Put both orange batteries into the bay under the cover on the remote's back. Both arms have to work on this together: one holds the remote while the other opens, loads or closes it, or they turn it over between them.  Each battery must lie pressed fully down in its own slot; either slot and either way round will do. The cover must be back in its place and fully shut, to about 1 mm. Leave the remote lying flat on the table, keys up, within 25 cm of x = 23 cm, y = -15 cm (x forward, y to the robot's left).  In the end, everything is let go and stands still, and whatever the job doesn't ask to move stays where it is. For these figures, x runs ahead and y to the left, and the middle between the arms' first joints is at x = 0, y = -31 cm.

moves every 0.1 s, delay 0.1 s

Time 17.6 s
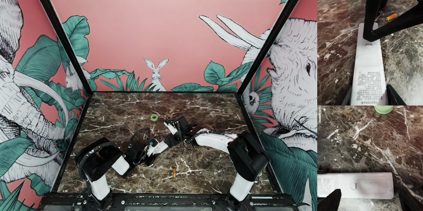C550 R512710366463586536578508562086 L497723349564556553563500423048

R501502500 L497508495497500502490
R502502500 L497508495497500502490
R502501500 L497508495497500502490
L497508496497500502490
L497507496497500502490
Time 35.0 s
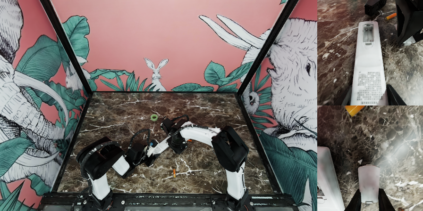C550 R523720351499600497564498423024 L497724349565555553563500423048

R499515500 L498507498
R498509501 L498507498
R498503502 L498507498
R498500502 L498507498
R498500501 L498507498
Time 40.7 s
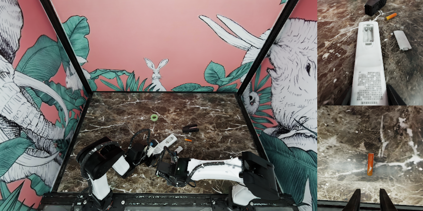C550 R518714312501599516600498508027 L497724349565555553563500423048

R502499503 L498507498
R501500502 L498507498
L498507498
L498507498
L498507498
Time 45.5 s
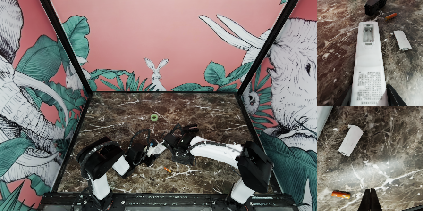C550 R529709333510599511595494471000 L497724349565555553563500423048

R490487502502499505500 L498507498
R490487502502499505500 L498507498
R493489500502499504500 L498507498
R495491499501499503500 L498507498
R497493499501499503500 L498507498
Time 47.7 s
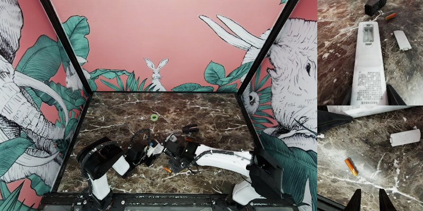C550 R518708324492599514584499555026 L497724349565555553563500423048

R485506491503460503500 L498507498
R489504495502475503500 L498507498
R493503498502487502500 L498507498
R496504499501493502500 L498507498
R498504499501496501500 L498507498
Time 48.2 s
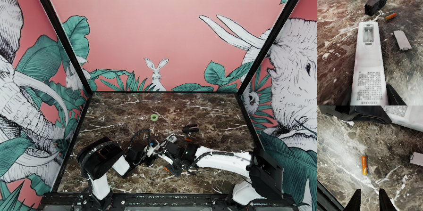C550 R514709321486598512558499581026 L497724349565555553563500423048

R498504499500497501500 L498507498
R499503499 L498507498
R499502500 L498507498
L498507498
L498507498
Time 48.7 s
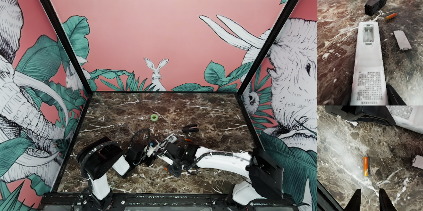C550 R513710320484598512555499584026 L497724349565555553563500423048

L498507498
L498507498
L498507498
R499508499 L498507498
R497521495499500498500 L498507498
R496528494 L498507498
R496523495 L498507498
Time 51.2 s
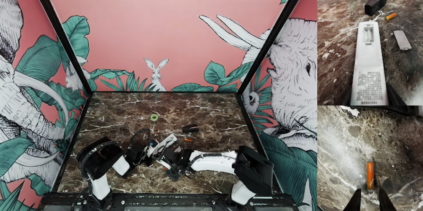C550 R512721319486599510555499584026 L497724349565555553563500423048

R500512501 L498507498
R500508501 L498507498
R501506500 L498507498
R502505500 L498507498
R502505500 L498507498
R501505500 L498507498
R501505500 L498507498
R502505500 L498507498
R501505500 L498507498
R501505500 L498507498
R502505500 L498507498
R502505500 L498507498
R501505500 L498507498
R501505500 L498507498
R500503501 L498507498
R498501502 L498507498
R498501503 L498507498
R498501502 L498507498
R498503502 L498507498
R499505502 L498507498
R499505502 L498507498
R499505502 L498507498
R499505502500500499492 L498507498
R499505502500500499492 L498507498
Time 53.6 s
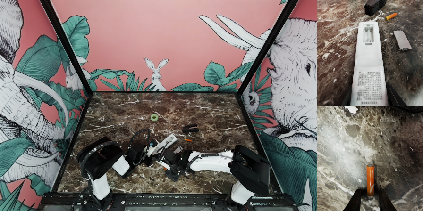C550 R512723319485598510555499584024 L497724349565555553563500423048

R499505501500500499486 L498507498
R502505500500500499488 L498507498
R503505499499500498490 L498507498
R504503498499500498492 L498507498
R504503498499500498495 L498507498
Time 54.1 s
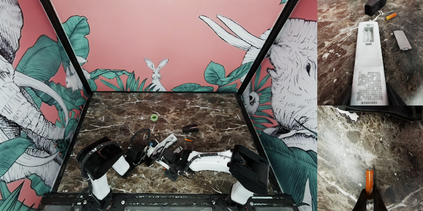C550 R510723320484598511555499584009 L497724349565555553563500423048

R504503498499500498495 L498507498
R505487497 L498507498
R506470497 L498507498
R507460497 L498507498
R505451498 L498507498
R505454501501503501491 L498507498
R508463502500505500491 L498507498
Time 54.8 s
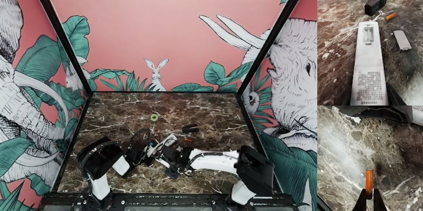C550 R511715319486598510555499584009 L497724349565555553563500423048

R519469515497519499491 L498507498
R528470528494531499491 L498507498
R529469538493542501491 L498507498
R524470537493545501491 L498507498
R515475532492546501491 L498507498
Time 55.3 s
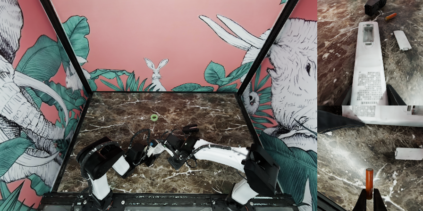C550 R517707330490599509578502563009 L497724349565555553563500423048

R509481530490547500491 L498507498
R506487528489548500491 L498507498
R504488527489549500491 L498507498
R501488526490549500491 L498507498
R498488527490549500491 L498507498
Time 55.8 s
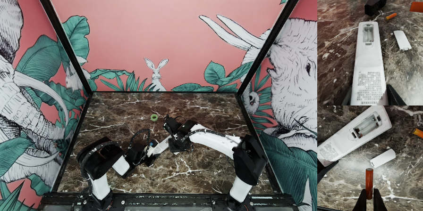C550 R519704346493600505599506509009 L497724349565555553563500423048

R494491525489550500491 L498507498
R491493524489550500491 L498507498
R484498521489550500491 L498507498
R479501519489550500491 L498507498
R479503514489544499491 L498507498
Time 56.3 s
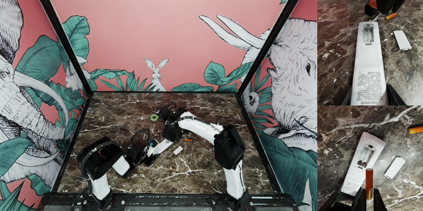C550 R513705361493600499587506452009 L497724349565555553563500423048

R481503510490539499491 L498507498
R492504501492527498492 L498507498
R500505494494517498492 L498507498
R506506491496509498492 L498507498
R506509492497505498492 L498507498
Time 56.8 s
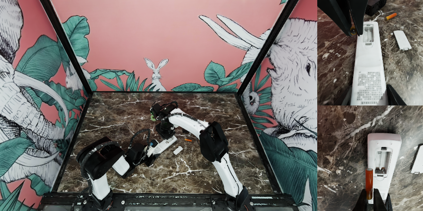C550 R506711367491599495564502424009 L497724349565555553563500423048

R506507493498503499492 L498507498
R504501496 L498507498
R503497497 L498507498
R503494497 L498507498
R504493495 L498507498
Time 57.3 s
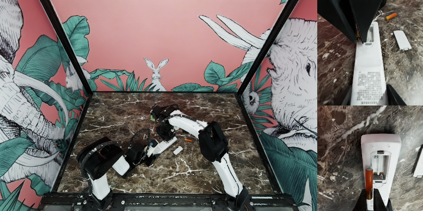C550 R507715366491599494561501421009 L497724349565555553563500423048

R504493495 L498507498
R504494495 L498507498
R504494495 L498507498
R504494496 L498507498
R504494496 L498507498
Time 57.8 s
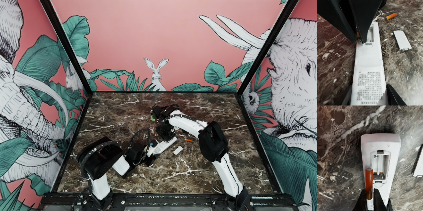C550 R507715366491599494561500421009 L497724349565555553563500423048

R503494497 L498507498
R501494499 L498507498
R498493501 L498507498
R498495502 L498507498
R498497502 L498507498
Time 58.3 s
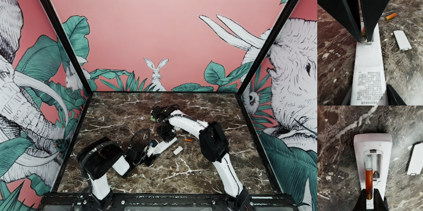C550 R508714365493599492561498421009 L497724349565555553563500423048

R499500502 L498507498
R499501501 L498507498
L498507498
L498507498
L498507498
L498507498
L498507498
L498507498
R502502502498499503491 L498507498
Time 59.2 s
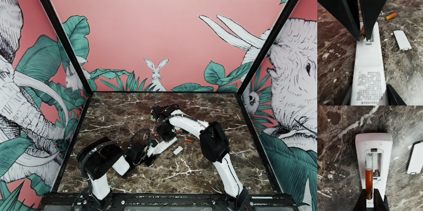C550 R508714365492599493561499421009 L497724349565555553563500423048

R505504503497498506491 L498507498
R505503502497498505491 L498507498
R504500504499498504491 L498507498
R499496504501498503491 L498507498
R497496502501498503491 L498507498
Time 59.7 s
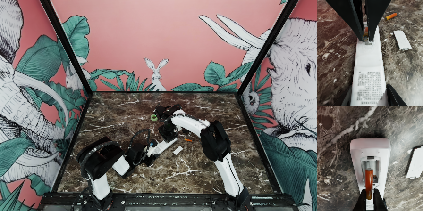C550 R510716365489599490560498420009 L497724349565555553563500423048

R499497501 L498507498
R499498501 L498507498
L498507498
L498507498
L498507498
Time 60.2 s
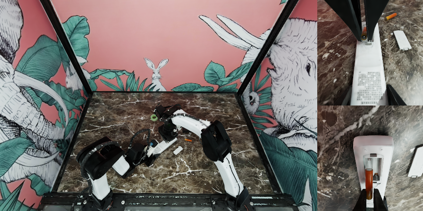C550 R509715365487599490562500421009 L497724349565555553563500423048

L498507498
L498507498
L498507498
L498507498
L498507498
R501502500499500499491 L498507498
R501504500 L498507498
R502506500 L498507498
R502509500498500498491 L498507498
R503511499498500498491 L498507498
R503513499497500497491 L498507498
R503513499497500497491 L498507498
R503513498497500497491 L498507498
R502513498497500497491 L498507498
R502513498497500497491 L498507498
R502513498497500497491 L498507498
R502513498497500497491 L498507498
R502512498497500497491 L498507498
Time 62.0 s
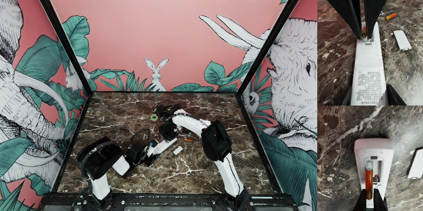C550 R510715366487599490562500421009 L497724349565555553563500423048

R502509498498500498491 L498507498
R501504499 L498507498
R501501499 L498507498
L498507498
L498507498
L498507498
L498507498
L498507498
L498507498
L498507498
L498507498
L498507498
R504500502503500495491 L498507498
R507498505506500491491 L498507498
R510498507507500491491 L498507498
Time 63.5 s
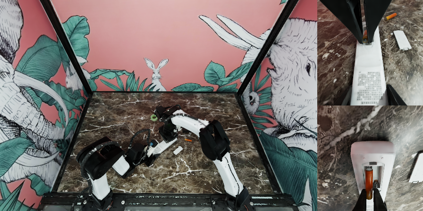C550 R510718366489599489562497421009 L497724349565555553563500423048

R512497510506501493491 L498507498
R513497512505501495491 L498507498
R513496513504501496491 L498507498
R512496512504501496491 L498507498
R511497511504501496491 L498507498
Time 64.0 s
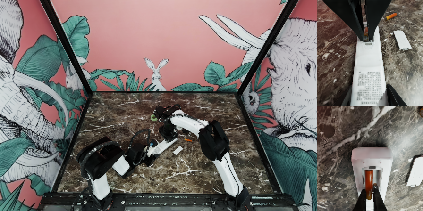C550 R512718367494599491562497422009 L497724349565555553563500422048

R510497510504501496491 L498507498
R509497510504501497491 L498507498
R509497510504501497491 L498507498
R509497510504501497491 L498507498
R509497510504501497491 L498507498
R509498510504501497491 L498507498
R508498509504501497491 L498507498
R508498509504501497491 L497507498
R507498509504501497491 L497507497
R507498508503501497491 L497508497
R507498508503501498491 L497507497
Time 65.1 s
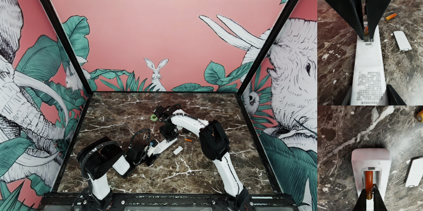C550 R512717367495599491562496422009 L497723350565555553563500422048

R506499507503501498491 L497507497
R505500505 L496506497
R504500505 L496506497
R504500505 L496506497
R504500505 L496506497
R505500505 L496506497
R504500505 L496506497
R504500505 L496506497
R504500505 L496506497
R504500505 L496506497
R504500505 L496506497
R504502505501501499491 L496506497
R504504505501501500491 L496506497
R504505506500501501491 L496506497
R504507506499500502491 L496506497
R504508506 L496506497
R503510506498501503491 L496506496
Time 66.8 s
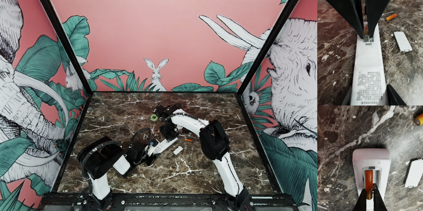C550 R513717368495599491562496422009 L497724350565555553563500422048

R503510506498501503491 L496506496
R503510506499502503491 L496506496
R503510506 L496506496
R503510505 L496506496
R504510505499502501514 L496506496
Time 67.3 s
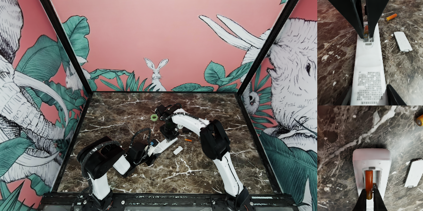C550 R513717368493599490563496422009 L497724350565555553563500422048

R504510505 L496506496
R504510504 L496506496
R487510489495498505490 L496506496
R473509477492495508492 L496506496
R470507475492495509494 L496506496
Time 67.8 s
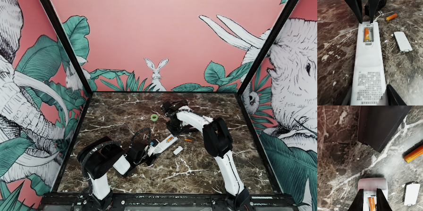C550 R522717376500600497558498418015 L497724350565555553563500422048

R475507479492497509500 L496506496
R483506484492499508500 L496506496
R489505487492500507500 L496506496
R491505487492500506500 L496506496
R492505488492500506500 L496506496
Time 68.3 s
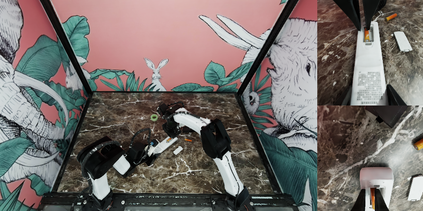C550 R517718373498600498561499421012 L497724350565555553563500422048

R493505488493500505500 L496506496
R494505489493500505500 L496506496
R492501487493500504500 L496506496
R489496484493500504500 L496506496
R488486484493500504500 L496506496
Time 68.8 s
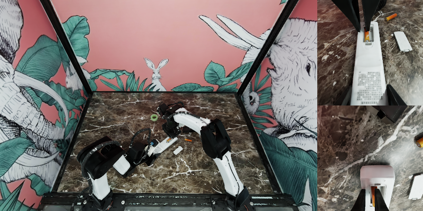C550 R517718373496600497561500421012 L497724350565555553563500422048

R488476483494500503500 L496506496
R495475491498499500500 L496506497
R506475502504500496500 L496506497
R509478509505501496500 L496506496
R509479511506502497500 L496506496
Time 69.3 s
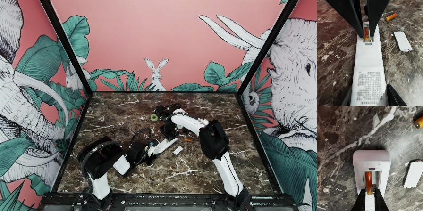C550 R514717368496599491563495423012 L497724350565555553563500422048

R506479511505502499495 L496506497
R505480510505502500495 L496506496
R504480510505502500493 L496506496
R504480510505502500495 L496506497
R503481509504502500500 L496506496
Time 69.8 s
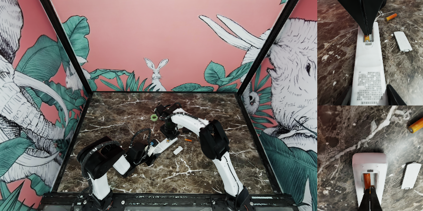C550 R515716368499600492563495423000 L497724350565555553563500422048

R502484506503501501500 L496506496
R502488503 L496506496
R503492502 L496506496
R502492502 L496506496
R501494501 L496506496
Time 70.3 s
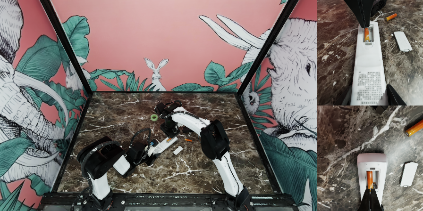C550 R515713370499600494563496423000 L497724350565555553563500422048

R500497500 L496506497
L496506497
R499503499 L496506496
R499503499 L496506496
R500503499 L496506497
R500503499 L496506497
R500503499 L496506496
R500503499 L496506496
R500503499 L496506496
R499503499 L496506496
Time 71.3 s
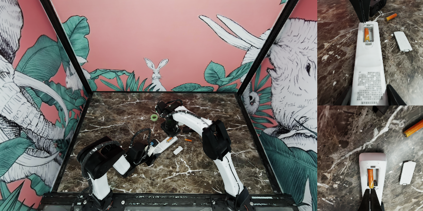C550 R515711370498600495563498422000 L497724350565555553563500422048

R499502500 L496506496
L496506496
L496506496
R495505496500500500514 L496506497
R492508493500500500510 L496506496
R489510490500500501515 L496506496
R486509489500500501506 L496506497
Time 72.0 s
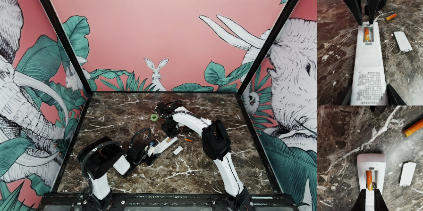C550 R515713370498600495562497422012 L497724350565555553563500422048

R487506491 L496506496
R490501496 L496506497
R495505498 L496506496
R497508499 L496506496
R498512499 L496506496
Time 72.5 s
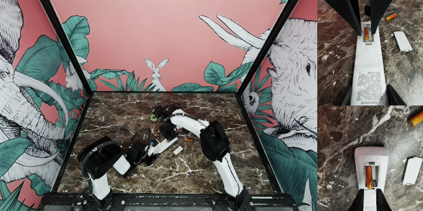C550 R513715367498600495563497422017 L497724350565555553563500422048

R497513499 L496506496
R497510500 L496506497
R497507500 L496506496
R496504500 L496506496
R497504499 L496506497
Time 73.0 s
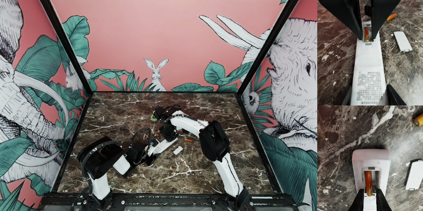C550 R513718367498600496563498422017 L497724350565555553563500422048

R497504500 L496506497
R496504501 L496506497
R495503502 L496506496
R494503504 L496506496
R493503505 L496506496
R494503504 L496506497
R495504502 L496506497
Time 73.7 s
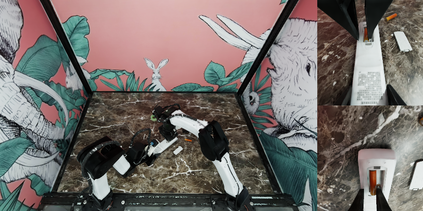C550 R512717369497600496562499422017 L497724350565555553563500422048

R497505500 L496506497
R498505499 L496506496
R498505499 L496506496
R500504496 L496506497
R503503493 L496506497
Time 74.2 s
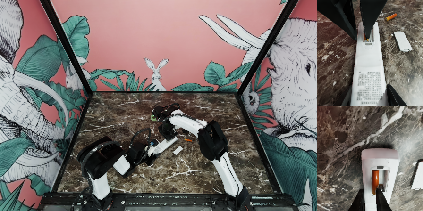C550 R511717369497600496562499422017 L497724350565555553563500422048

R503493494 L496506496
R503484494 L496506496
R509481498 L496506496
R515479504 L496506497
R511481505 L496506497
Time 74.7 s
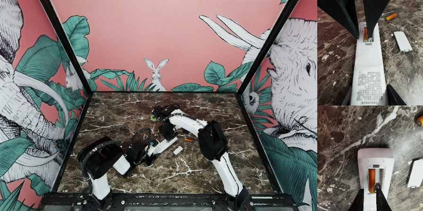C550 R512716368499600494562496422017 L497724350565555553563500422048

R508483505 L496506497
R503483503502498502492 L496506496
R500484501502498502492 L496506496
R500484502502498503490 L496506497
R499484502502498503492 L496506497
